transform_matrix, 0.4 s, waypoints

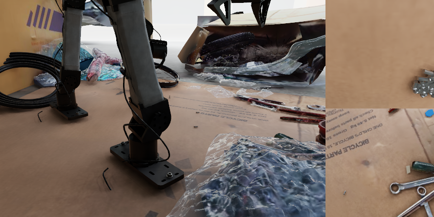R 278 -272 315, 48 2 -88, 1 -100 -1, 92. L 237 115 52, -21 -23 -95, 68 -74 3, 4. Camera -290 -638 321, 61 72 -34, 76 -65 0
right matrix: 0.875 0.014 0.483 0.278 0.005 -1.000 0.020 -0.272 0.483 -0.015 -0.875 0.315; gripper: 0.092
left matrix: 0.704 0.677 -0.214 0.237 0.636 -0.736 -0.232 0.115 -0.314 0.027 -0.949 0.052; gripper: 0.004

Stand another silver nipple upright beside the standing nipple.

right matrix: 0.875 0.014 0.484 0.279 0.005 -1.000 0.020 -0.272 0.484 -0.015 -0.875 0.315
left matrix: 0.855 0.516 0.045 0.271 0.517 -0.856 -0.016 0.106 0.030 0.037 -0.999 0.070; gripper: 0.002
